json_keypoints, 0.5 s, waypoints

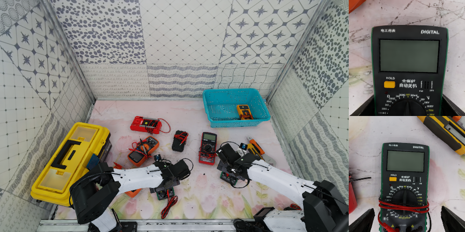R 245 -235 62, 40 -27 -88, -48 -88 5, 92. L 199 104 25, 32 11 -94, 30 -95 -1, 83. Camera -104 56 889, 63 -1 -78, -1 -100 1
{"right": {"points": [197.9, -202.8, 167.2, 272.3, -185.4, 58.9, 218.3, -283.9, 64.4]}, "left": {"points": [159.7, 91.1, 137.9, 214.1, 55.3, 24.8, 183.2, 153.3, 25.6]}}

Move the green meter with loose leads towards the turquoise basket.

{"right": {"points": [198.4, -201.7, 174.2, 276.7, -183.1, 68.9, 220.9, -280.8, 70.3]}, "left": {"points": [174.0, 88.7, 159.0, 224.4, 69.8, 47.3, 207.3, 129.2, 46.7]}}
